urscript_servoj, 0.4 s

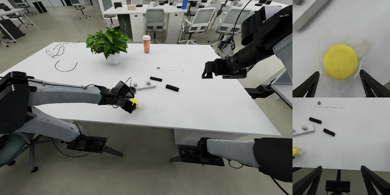R joints -6 76 92 -79 -4 -8, 283 -326 294, 45 2 -89, 5 -100 0, 92. L joints -41 86 41 -19 -5 -10, 254 108 45, 39 -21 -90, -50 -87 -1, 92. Camera -69 -55 577, 60 8 -80, 9 -100 -3
servoj([-0.0999, 1.3247, 1.6035, -1.3867, -0.0644, -0.1323]) # right
rq_move(0) # right
servoj([-0.7189, 1.5094, 0.7235, -0.3330, -0.0958, -0.1727]) # left
rq_move(1) # left

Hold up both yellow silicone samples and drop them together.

servoj([0.3483, 1.2363, 1.3162, -1.1764, 0.1013, 0.1804]) # right
servoj([-0.5527, 1.1270, 0.7305, -0.6742, -0.1078, -0.1904]) # left
